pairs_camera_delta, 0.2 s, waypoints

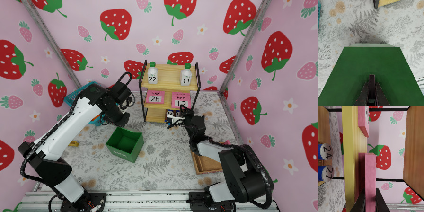R 130 6 758, -25 -73 63, -1 -65 -76, 12. L -177 88 644, 6 50 86, 93 28 -22, 9. Camera 791, 0 -63 -77

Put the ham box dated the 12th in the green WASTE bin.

R: position x=-6 y=+17 z=-34 rotation rx=-0.3 ry=+0.6 rz=+0.3 grip=-12 | L: position x=+0 y=+0 z=+0 rotation rx=+0.0 ry=+0.5 rz=+0.2 grip=-6
